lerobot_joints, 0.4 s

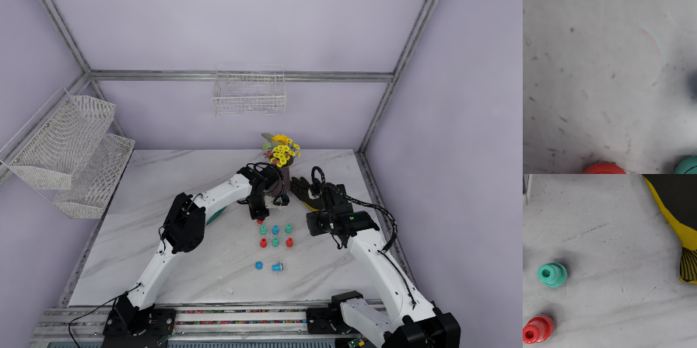R joints 12 60 50 -48 -1 -2, 260 -239 158, 51 13 -85, 25 -97 0, 40. L joints -44 143 127 -69 7 35, 346 -65 33, -1 -16 -99, -98 -17 4, 17. Camera -128 -52 866, 64 -1 -77, -1 -100 1
{"right_j1.pos": 12.2, "right_j2.pos": 60.3, "right_j3.pos": 49.8, "right_j4.pos": -47.5, "right_j5.pos": -1.0, "right_j6.pos": -1.8, "right_grip.pos": 41, "left_j1.pos": -44.5, "left_j2.pos": 143.2, "left_j3.pos": 127.2, "left_j4.pos": -69.0, "left_j5.pos": 7.1, "left_j6.pos": 35.3, "left_grip.pos": 17}

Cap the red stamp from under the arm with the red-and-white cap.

{"right_j1.pos": -1.7, "right_j2.pos": 63.6, "right_j3.pos": 54.6, "right_j4.pos": -51.2, "right_j5.pos": -1.2, "right_j6.pos": -1.9, "right_grip.pos": 40, "left_j1.pos": -44.4, "left_j2.pos": 141.9, "left_j3.pos": 123.4, "left_j4.pos": -63.6, "left_j5.pos": 7.1, "left_j6.pos": 35.3, "left_grip.pos": 0}
